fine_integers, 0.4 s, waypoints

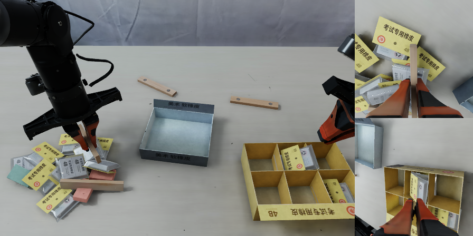R 324 -242 111, 4 51 -86, 1 -86 -51, 5. L 359 163 46, -9 -11 -99, 54 -84 5, 8. Camera -11 -12 476, 71 2 -71, 2 -100 -1
32390,-24248,11054,-26017,-18,-542,477,35934,16340,4584,29274,8591,-1777,781

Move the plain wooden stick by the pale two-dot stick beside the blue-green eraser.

32258,-23251,10065,-29249,-85,327,0,35955,16336,4584,29272,8591,-1772,0
